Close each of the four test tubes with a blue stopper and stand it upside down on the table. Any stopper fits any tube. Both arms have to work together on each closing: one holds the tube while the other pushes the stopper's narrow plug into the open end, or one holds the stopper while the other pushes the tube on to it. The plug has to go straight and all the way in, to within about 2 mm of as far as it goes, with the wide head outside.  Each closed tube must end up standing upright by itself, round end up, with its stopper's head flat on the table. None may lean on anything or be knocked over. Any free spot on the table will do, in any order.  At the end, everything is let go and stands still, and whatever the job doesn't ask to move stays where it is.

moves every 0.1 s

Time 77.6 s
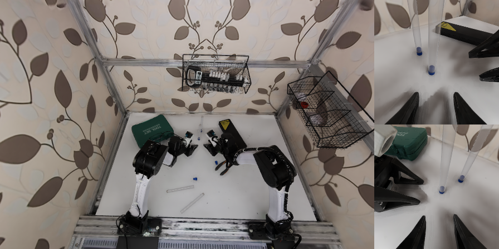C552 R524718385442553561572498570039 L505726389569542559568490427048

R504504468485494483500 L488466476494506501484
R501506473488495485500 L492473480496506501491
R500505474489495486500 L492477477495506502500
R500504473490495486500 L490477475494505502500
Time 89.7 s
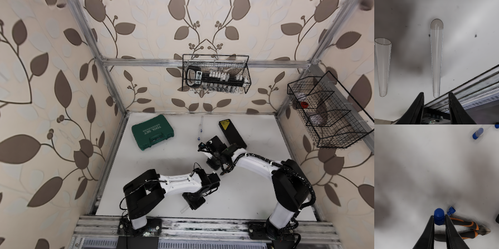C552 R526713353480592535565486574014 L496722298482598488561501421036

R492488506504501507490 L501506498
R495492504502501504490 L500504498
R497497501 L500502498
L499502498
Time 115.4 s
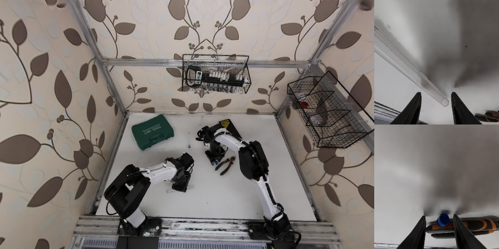C552 R536729357511597478590500543039 L493727320524597493530499596044

L494509496499498502500
L494506496499498502500
L494506496499498502500
L494505495498498503500
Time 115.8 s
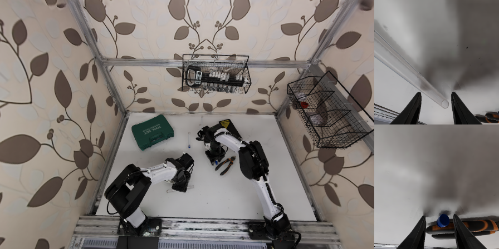C552 R536729357511597478591500542039 L493728320524597494529499596044

L494506495498498503500
L494505495498499502500
L495503496
L497501498
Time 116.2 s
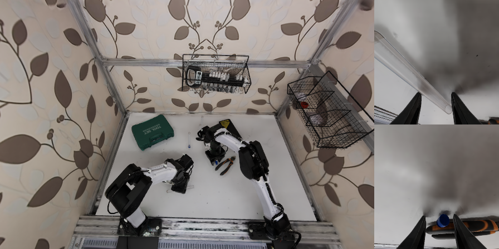C552 R536729357511597478591500542039 L492729319522597492528501596044

hold
hold
R501500500500499500461 L500499500500500500460
R501500500500500500461 L500499500500500500460
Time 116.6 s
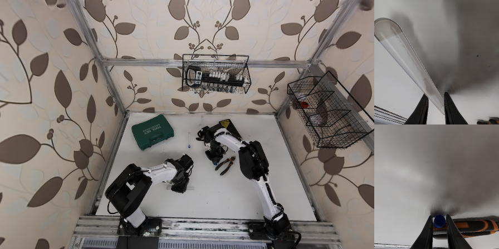C552 R536729357511597478591500542018 L492729319522597492528501596023

R501500500500499500482 L500499500500500500478
R500500500500500500485 L500499500500500500486
R500500500500500500485 L500499500500500500486
R500500500500500500485 L500499500500500500486
R501488500 L500487500
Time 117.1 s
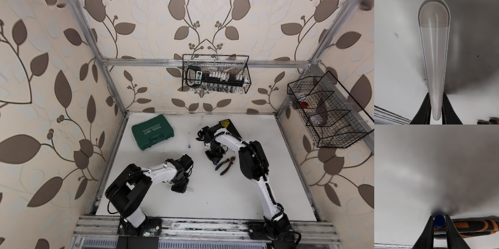C552 R536729357511597478591500542015 L491729319522597492528502596014

R500475500 L500475500
R500469500500507500490 L502475502
R499465502502515501490 L504480504
R499472505501522501490 L502490502
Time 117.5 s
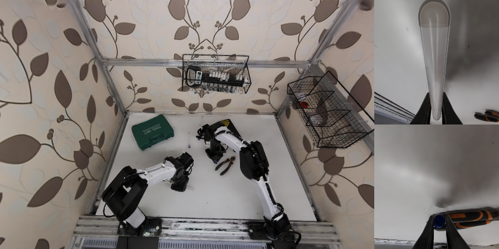C552 R535725358510597478592499539015 L491725319522597492528502596014

R500475507501527501490 L500495500
R498480514502529502490 L502495502
R498488515502530502490 L503495503
R498498514500529501490 L503495503
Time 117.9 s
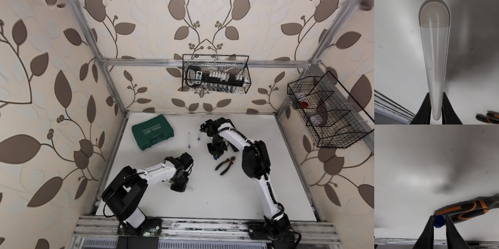C552 R536721362503598478599500514015 L491725318521597491528503596014

R498506514499529501490 L503495503
R497510514498528501490 L503496503
R497510512499526501490 L502498502
R495507513501522502490
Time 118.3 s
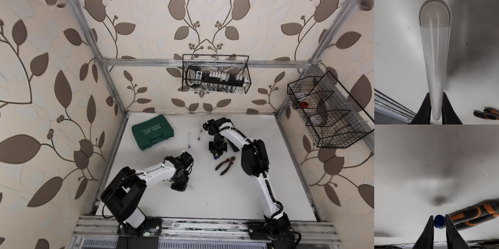C552 R537725365499597475599498488015 L492723319522597492528501596014

R494501510502515502490
R495501508502511502490
R496504506501509501490
R498507505501509501490
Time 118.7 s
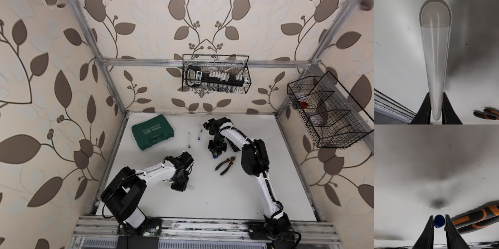C552 R536726367495597477597499475015 L492723319522597492528501596014

R499509504500510501490
R500510504500510501490
R499505505501507501490
R498502505501505501490
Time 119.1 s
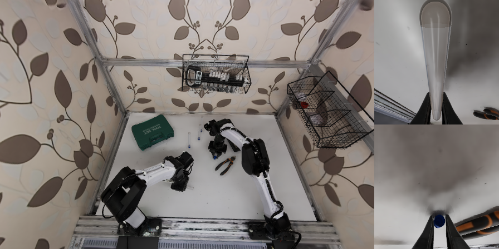C552 R536729367493597476595499469015 L492723319522597492528501596014

R498500504501503501490
R498500503
R498500503
R498500503
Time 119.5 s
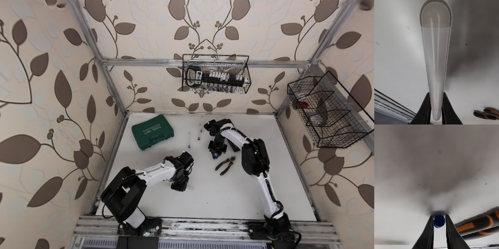C552 R536729367493597477594499467015 L492723319522597492528501596014

R499499503
R499499502
R499500502
R499500502
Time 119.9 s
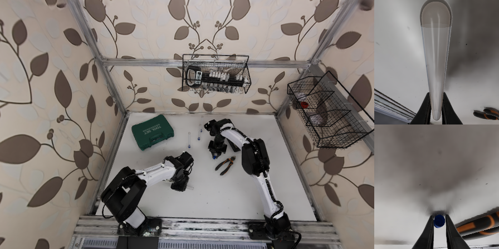C552 R536729368492597477594500466015 L492723319522597492528501596014

R499499502
R499499502
hold
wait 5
R501500499499500500518
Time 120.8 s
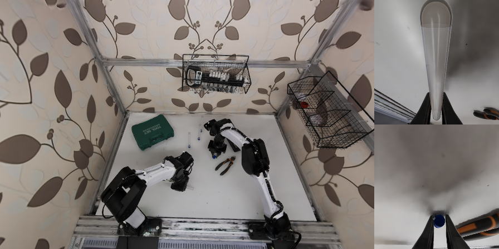C552 R535729368491597478594500466016 L492723319522597492528501596014

R501500499499500500518
R501491499499500500515
R502483498
R502476497
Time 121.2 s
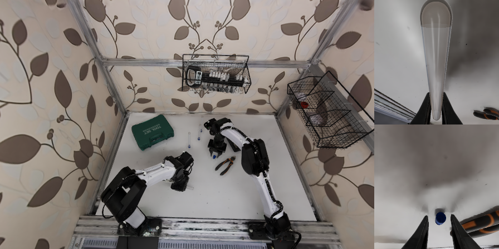C552 R535727369491597478594501466031 L492723319522597492528501596014

R503473495
R503478494
R503483494
R503489494500477504500
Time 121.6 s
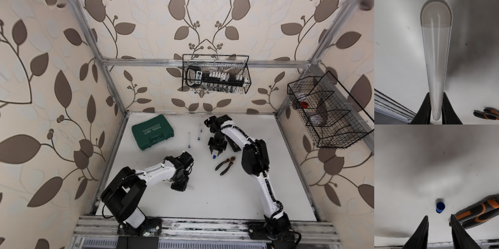C552 R535723369491597478595501467031 L492723319522597492528501596014

R503492494503453509500
R502492496505434514500
R502494497506423517500
R502494497507418518500
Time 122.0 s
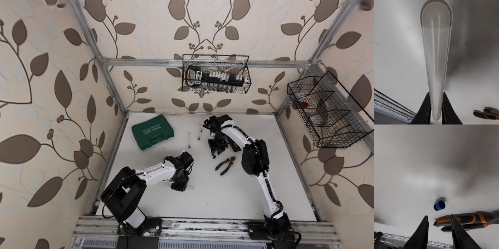C552 R535722368492597477597513522031 L492723319522597492528501596014

R501494497507416519500
R502495497507415519500
R502495497507414519500
R501495497507413519500
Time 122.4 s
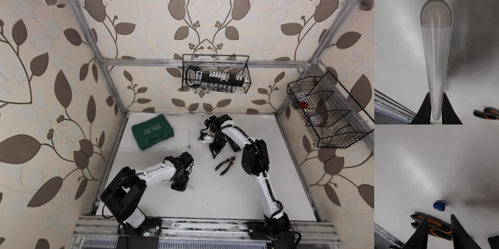C552 R535722367492597477548524584031 L492723319522597492528501596014

R502495497508413519500
R502495497507413519500
R502495497507413519500
R502495500509432510500
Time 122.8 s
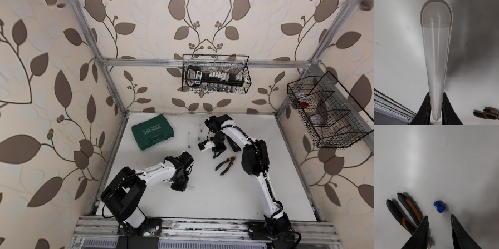C552 R536722367492597478478520596031 L492723319522597492528501596014

R503495503511451502500
R504495505514467496500
R503490505516475494500
R501483505519479493500
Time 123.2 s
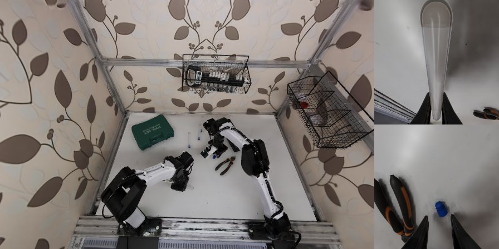C552 R539726367502599484442514580031 L492723319522597492528501596014

R501478506522481494500
R502480506522483493500
R502484506522484493500
R500488508521486493500
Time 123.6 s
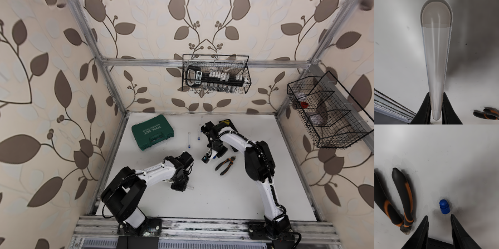C552 R539725366511599501431507572031 L492723319522597492528501596014

R500492507520487493500
R500490508517490495500
R499487509513493498500
R499483509510495500500
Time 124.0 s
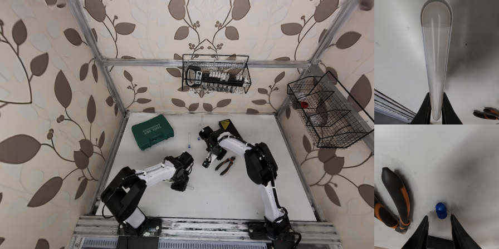C552 R540727366516598513426503567031 L492723319522597492528501596014

R499482507507496501500
R500483503505497500500
R500484501504497500500
R500486500503498500500
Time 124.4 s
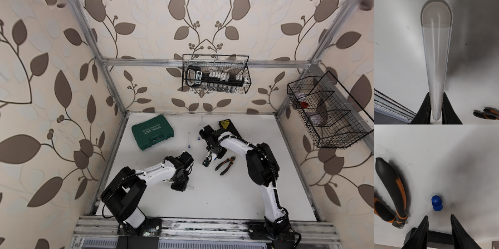C552 R540725368516597517425501566031 L492723319522597492528501596014

R500491499
R500498498
R500503497
R500503498
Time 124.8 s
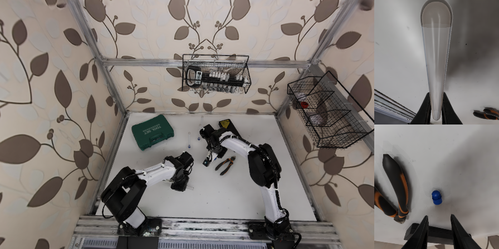C552 R540722368515597519424499564031 L492723319522597492528501596014

R500502499
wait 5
R500502498500496500500
R499504497500491500500
R498507496500487500500
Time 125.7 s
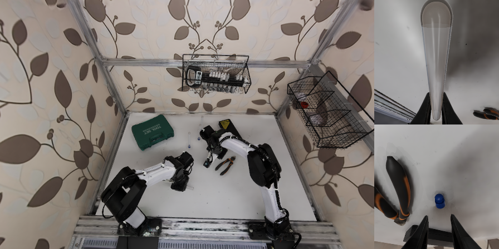C552 R540724367516597518421502561031 L492723319522597492528501596014

R495505497501484501500
R493502501502488502500
R492500504503492503500
R493501505503496504500
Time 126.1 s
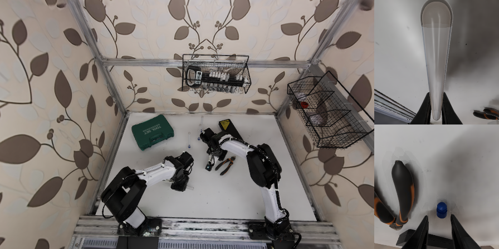C552 R540727366515597519415503553031 L492723319522597492528501596014

R494502503502497503500
R495503502502498503500
R495504503502499503500
R496504502
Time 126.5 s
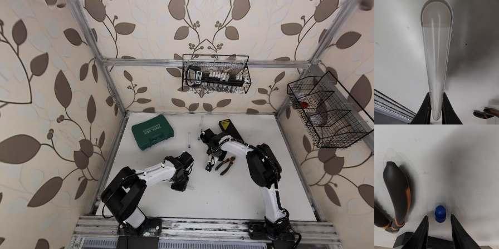C552 R540728366514597520415502552031 L492723319522597492528501596014

R496502501
R496501501
R497501500
R497500500
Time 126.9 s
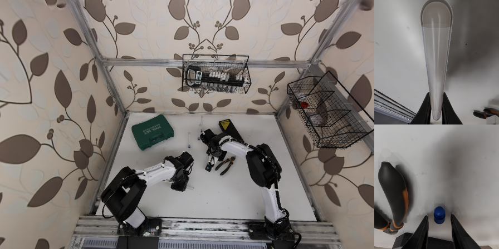C552 R540729366514597521415501552031 L492723319522597492528501596014

R497500500
R497499500
R497499500
R498499500
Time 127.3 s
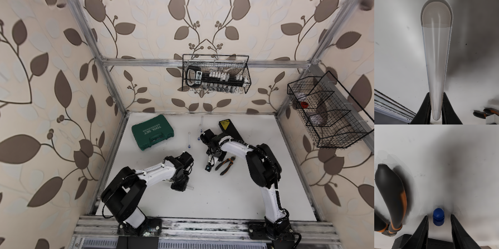C552 R539729366513597521415500552031 L492723319522597492528501596014

R499498500
R499498500
hold
hold
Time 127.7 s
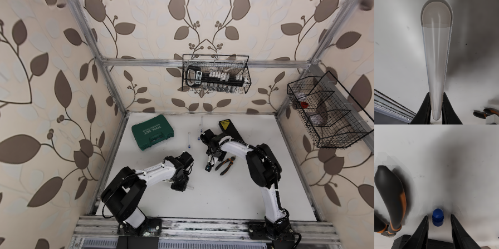C552 R539729366512597521414500552031 L492723319522597492528501596014

hold
hold
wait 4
R500500499
R499499497
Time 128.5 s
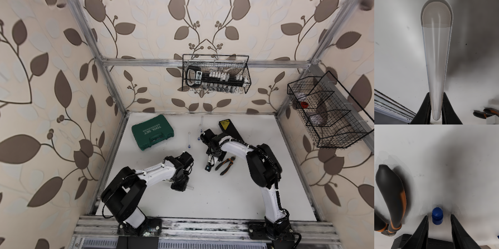C552 R539729366512597521414499552031 L492723319522597492528501596014

R499499497500500499468
R499499498500500499468
R500500499500500500487
R502500500500501500487
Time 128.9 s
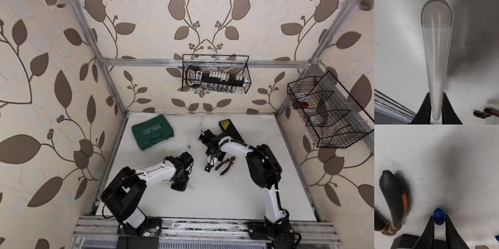C552 R538729366512597521414499551014 L492723319522597492528501596014

R502500500500501500487
R502488501 L501496502505505496490
R502476501 L502491505510510492490
R499472502503507504490 L502487508514515490490
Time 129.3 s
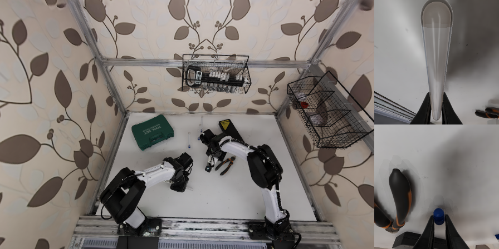C552 R539727365512597521414500551014 L491724319523597493530499595014

R495471506506513510490 L503481514518518487490
R492477506508518514490 L504480519520520487490
R490484505508521516490 L503481520521521487490
R488491503507522518490 L502481522522521488490
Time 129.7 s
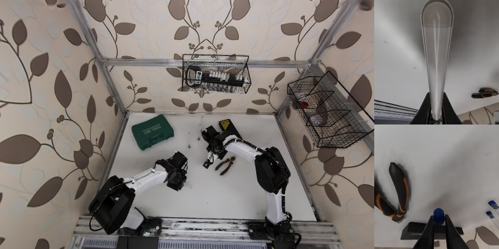C552 R537718366505596528422486561014 L490719323534594505545479587014

R486493505507523519490 L502481523523521489490
R482493506507523521490 L503479526524521490490
R478491507507522522490 L503479528525521491490
R475492507507522524490 L502478530527521492490
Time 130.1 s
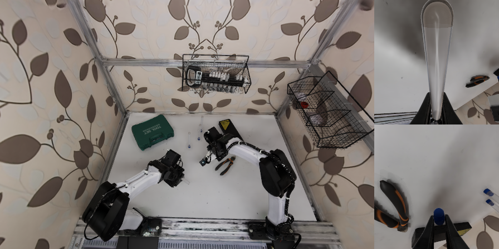C552 R534717365496594533440471574014 L488716329543589515555461574014

R472492507506522525490 L501478531528521492490
R470493507506522525490 L502477533529521493490
R469493508505521526490 L502476534530520494490
R467494508505521527490 L503475535531520495490
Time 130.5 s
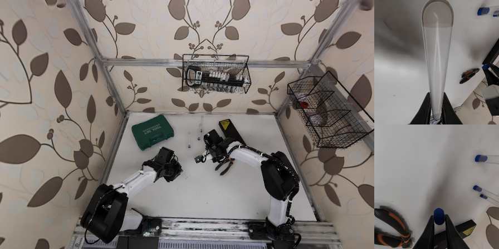C552 R528716365486591539459459581014 L487714336549583525562446557014

R467493508504520528490 L502475535531520496490
R465493509504520528490 L502475537532519497490
R464492510503520529490 L502476537533518498490
R463492510503519530490 L502479536533518500490
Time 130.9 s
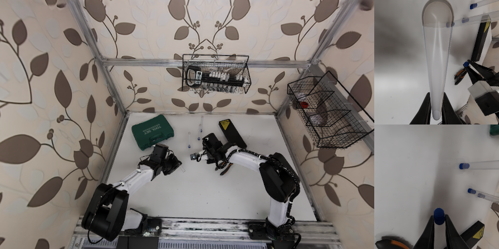C552 R519717365474585545486451586014 L485710346556574537567433531014

R463492510502519531490 L502479535533517501490
R463493510501518531490 L503477536534516501490
R462494510500517531490 L503476535534516502490
R462496510499516532490 L503476535535515503490
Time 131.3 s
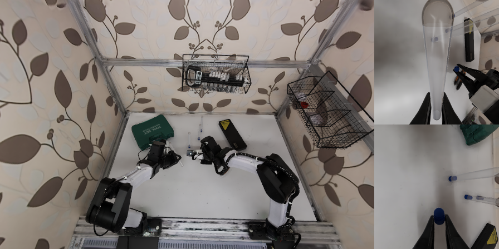C552 R511716366461577551513450586014 L484708355560565547571430506014

R464501509498516531490 L503476534535514503490
R465507508496515531490 L503476532536513504490
R466511507495514531490 L503476531536512505490
R468512507494512531490 L504476530537512506490
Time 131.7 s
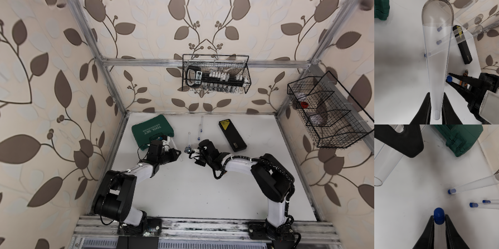C552 R503717366452569554533457584014 L484708362562557554573433485014

R469511507494512532490 L504476529538511506490
R471511507493511532490 L505478526538510507490
R473512506493510533490 L505479523538509507490
R476513506493508532490 L506479521538508508490
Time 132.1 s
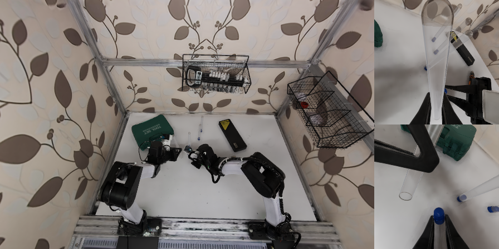C552 R496722366441558556553476581014 L484710369564545562575446462014

R479511505494507529490 L507478519536507507490
R482507505495506526490 L506477516532506506490
R485504505497504521490 L506476514527504505490
R487504505499503516490 L506478512523502504490
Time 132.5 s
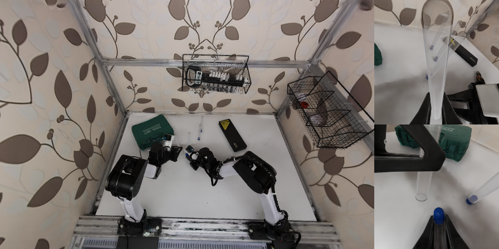C552 R493725367434549557561491579014 L485710373565536567575459449014

R490507504499502513490 L507481510519502503490
R491509504499501511490 L507485508517502502490
R492511503499501510490 L507486508515501502490
R493510503499501508490 L506485508514501502490
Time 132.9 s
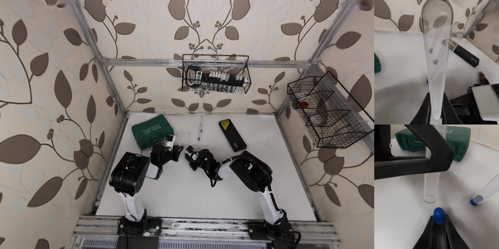C552 R492727368431545557562496578014 L487711374565533569576464446014

R494506503500501507490 L505483506513501501490
R494504503500500506490 L503482506512501500490
R495504503501500505490 L502482506511501500490
R495504503501500504490 L502484505510501500490
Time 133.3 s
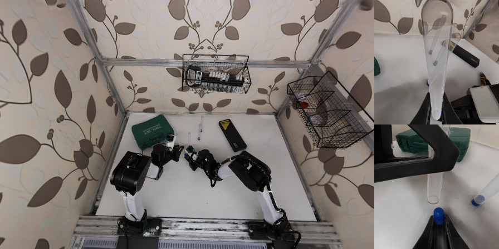C552 R491727368431544557563498578014 L487710374565531569576465445014

R496505503500500504490 L502484505510501500490
R496505503500500504490 L502486504508501500490
R496504503500500504490 L501490503506501500490
R498503502 L501493502503500500490
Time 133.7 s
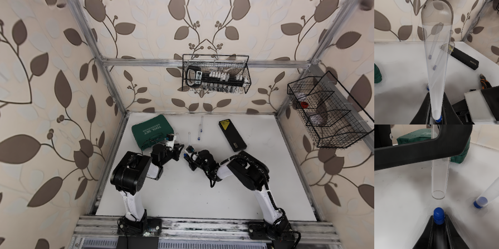C552 R490728368429541557563500578014 L487707375565526571575470442014

R500503501 L501496501
R501503500
R501503500
R501503500
R501503500
R501503499
R501503499
R501503499
R501503500
R501503500
R501503499
R501503499
R501502499 L501505498
R501502500 L503509497
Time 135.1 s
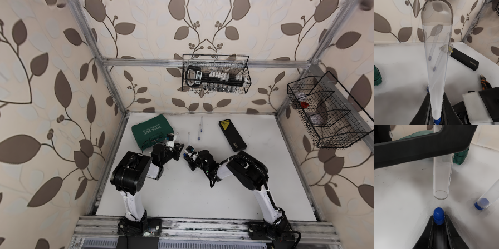C552 R490728368428540557562500578014 L488707376565526571576470442014

R500501500 L503512496
L502515496
L500517495
L500517495
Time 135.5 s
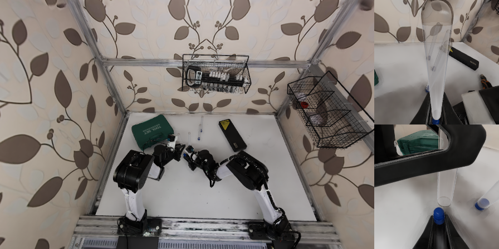C552 R490728369428540557562500578014 L489708376565525571575471441014

R501502499 L500517494
L500518493
L499515493
R501501500 L498512494
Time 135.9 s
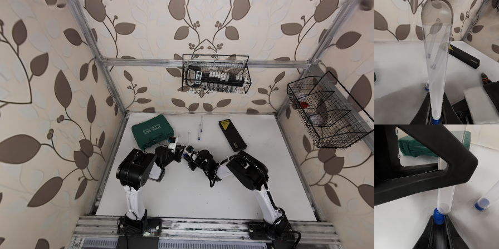C552 R489728369428540557562500578014 L490711375565525571575471441014

R501501500 L498510495
L498510495
L498511495
L498512494
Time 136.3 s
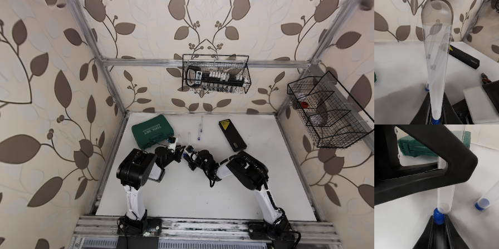C552 R489728369428540557562500578014 L490711375565524572575472441014

L498510495
L498506497
L499505498
L499505498
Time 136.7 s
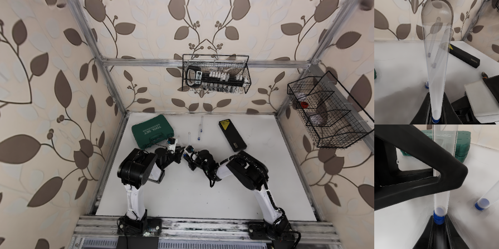C552 R489728369428540557562500578014 L489712374565524572576471441014

L500505499
L500505499
L500504499
L500504499
L500504499
L500504499
L500504499
L500504499
L500504499
L497500499
L495497499
L495495499
